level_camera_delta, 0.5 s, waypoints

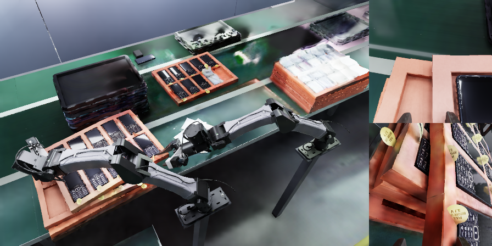R -86 891 603, -90 41 -13, -41 -74 53, 47. L -542 865 574, -49 59 64, 80 0 61, 31. Camera 1004, 0 75 67, 100 0 0

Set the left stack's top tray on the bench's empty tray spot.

R498506504502504500501 L511514500500501490501
